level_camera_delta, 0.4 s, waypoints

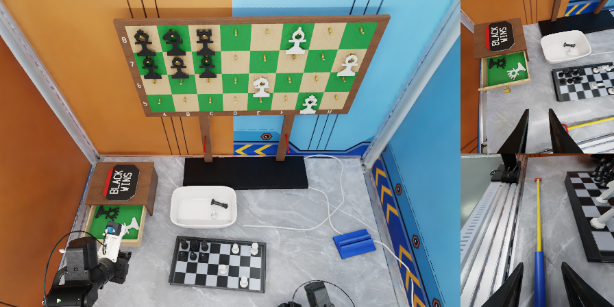R 115 1074 116, -80 60 3, 4 0 100, 55. L -307 880 266, 13 78 62, 98 0 -21, 30. Camera 1129, -1 82 57, 100 1 0

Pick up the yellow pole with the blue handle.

R496495499500498505501 L500500500500500500501
